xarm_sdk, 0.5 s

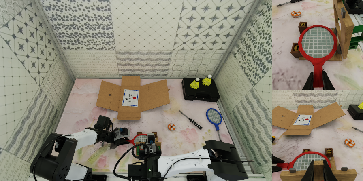R 166 -12 142, 93 0 -36, 0 -100 0, 16. L 195 104 61, 0 -84 -54, -100 -3 5, 16. Camera -109 49 882, 64 1 -77, 0 -100 0
right.set_servo_cartesian([166.1, -11.8, 142.5, 179.7, -68.8, 0.3])
right.set_gripper_position(149)
left.set_servo_cartesian([195.1, 104.3, 60.6, 174.4, -57.2, -83.5])
left.set_gripper_position(147)

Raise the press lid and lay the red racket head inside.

right.set_gripper_position(131)
left.set_servo_cartesian([194.7, 96.0, 59.4, 179.3, -56.3, -87.5])
left.set_gripper_position(0)
